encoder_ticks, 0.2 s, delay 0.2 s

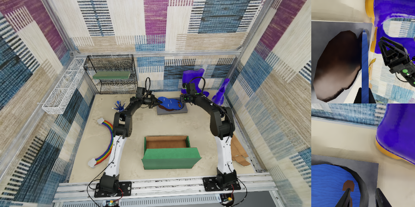R joints 12 131 106 -23 1 1, 593 -183 79, 66 12 -74, 18 -98 0, 33. L joints -15 154 133 -22 62 -52, 558 3 77, 9 -94 -33, 9 -32 94, 5. Camera -104 67 878, 63 -2 -77, -4 -100 -1
2185,3536,3258,1789,2060,2065,33,1880,3806,3557,1795,2757,1461,5

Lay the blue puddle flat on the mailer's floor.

2171,3405,3107,1790,2103,2044,33,1872,3521,3335,1750,2748,1484,0
